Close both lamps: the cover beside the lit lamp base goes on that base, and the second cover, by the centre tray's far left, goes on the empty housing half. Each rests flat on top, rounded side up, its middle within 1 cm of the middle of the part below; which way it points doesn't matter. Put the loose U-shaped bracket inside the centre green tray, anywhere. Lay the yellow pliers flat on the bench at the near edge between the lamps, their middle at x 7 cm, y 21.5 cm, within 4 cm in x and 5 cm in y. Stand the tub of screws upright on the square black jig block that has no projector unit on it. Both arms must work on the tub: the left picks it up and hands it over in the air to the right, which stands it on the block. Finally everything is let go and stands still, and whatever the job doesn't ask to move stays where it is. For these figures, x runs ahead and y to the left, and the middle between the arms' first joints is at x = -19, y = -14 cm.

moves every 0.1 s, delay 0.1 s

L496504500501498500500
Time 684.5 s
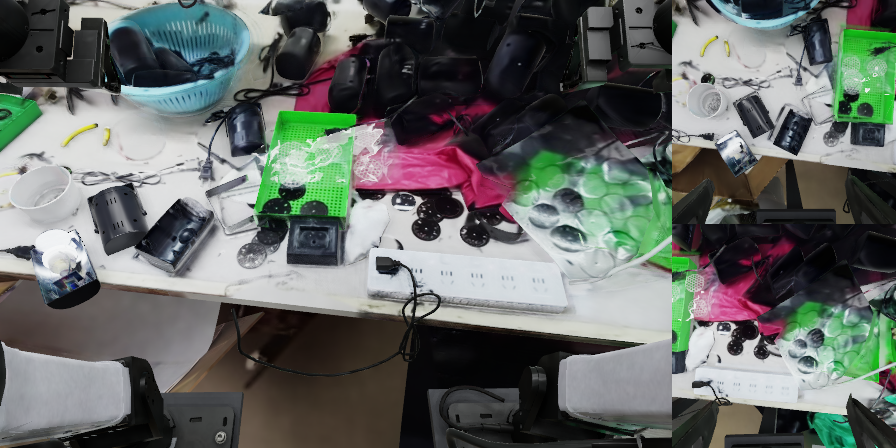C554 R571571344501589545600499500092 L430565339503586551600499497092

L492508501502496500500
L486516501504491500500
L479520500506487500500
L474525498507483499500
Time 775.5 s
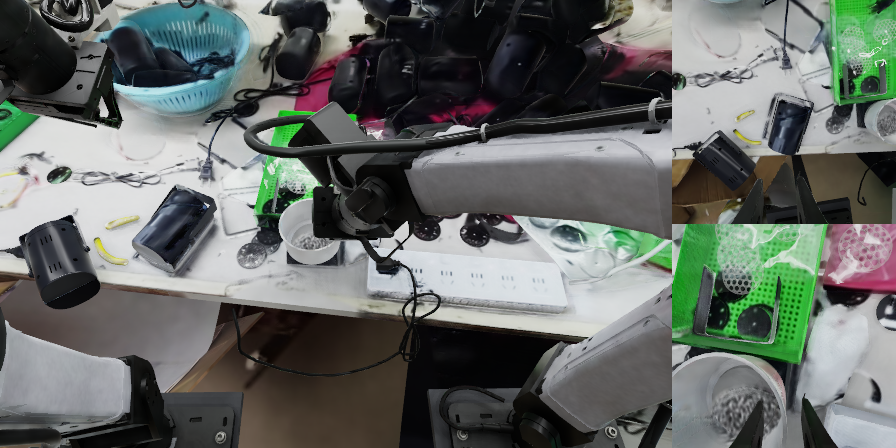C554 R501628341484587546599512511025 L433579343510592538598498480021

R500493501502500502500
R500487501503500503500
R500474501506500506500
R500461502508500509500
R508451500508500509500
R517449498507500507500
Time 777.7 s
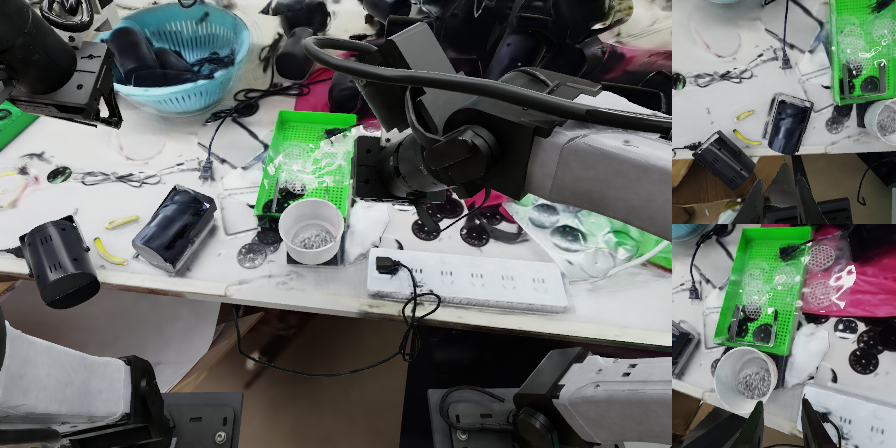C554 R510604340476580554597521512026 L433579343510592538598498480021

hold
hold
hold
hold
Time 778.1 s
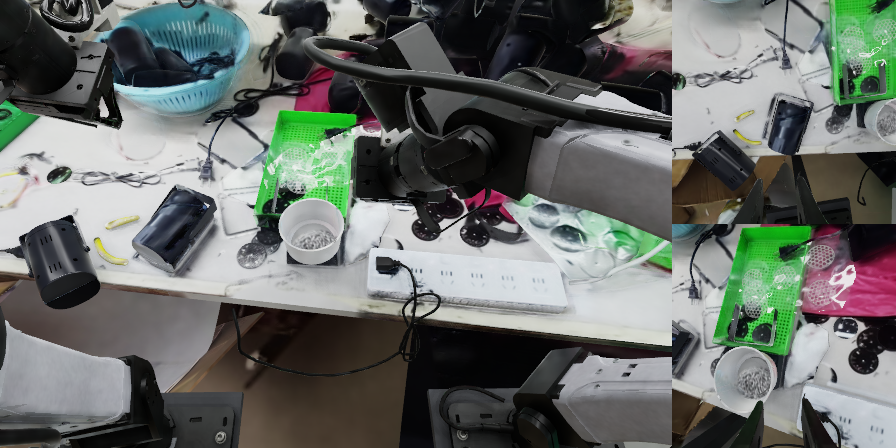C554 R510604340476580554597521512026 L433579343510592538598498480021

hold
hold
hold
hold
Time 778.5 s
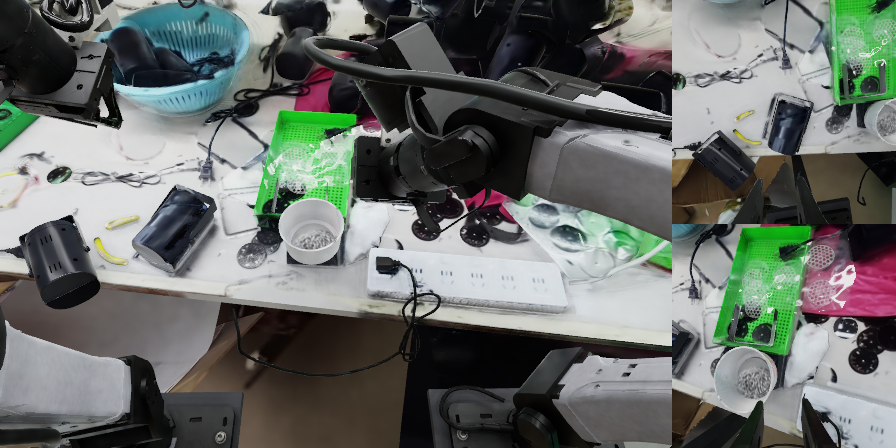C554 R510604340476580554597521512026 L433579343510592538598498480021

hold
hold
hold
hold
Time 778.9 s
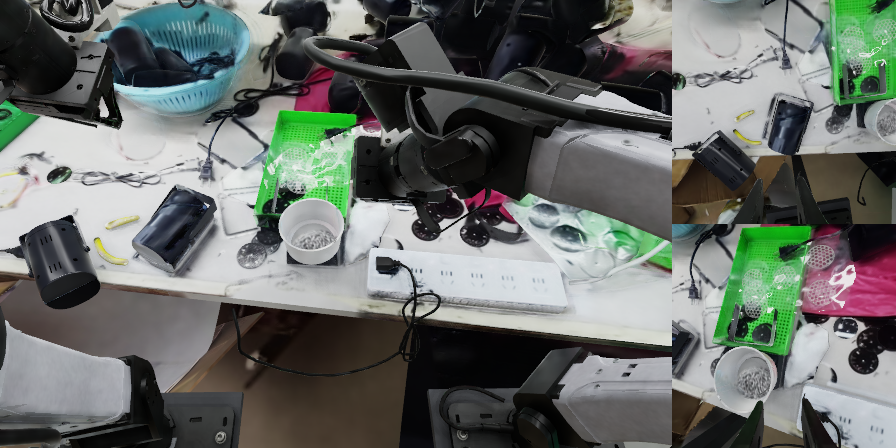C554 R510604340476580554597521512026 L433579343510592538598498480021

done
